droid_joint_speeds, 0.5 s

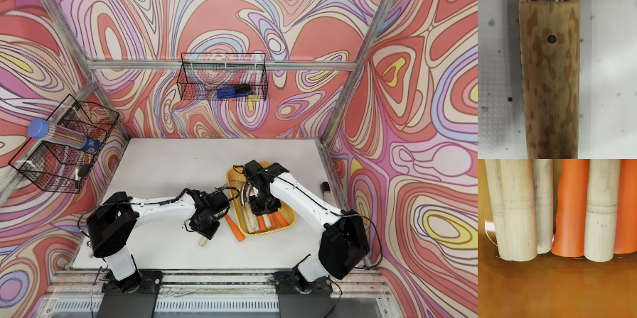R joints 34 85 71 -76 0 21, 208 -164 153, 1 -1 -100, 23 -97 1, 32. L joints -55 102 63 -51 0 -26, 172 54 42, -2 0 -100, -48 -88 1, 47. Camera -139 -72 883, 64 0 -77, 0 -100 0

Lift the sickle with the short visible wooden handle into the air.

[0.00, -0.01, 0.00, 0.00, 0.00, 0.00, 0.63, 0.00, 0.06, -0.07, 0.13, 0.00, 0.00, 0.50]
